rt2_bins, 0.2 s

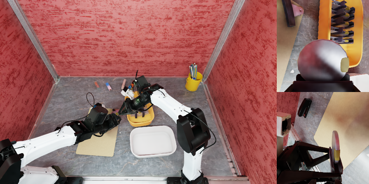R 306 20 189, -14 77 -62, 37 -54 -75, 18. L 281 61 137, 57 -44 -69, 17 -76 62, 58. Camera -128 -62 888, 63 0 -77, 0 -100 0

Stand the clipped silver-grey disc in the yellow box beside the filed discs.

0 127 130 126 128 127 129 206 128 128 128 128 128 129 206
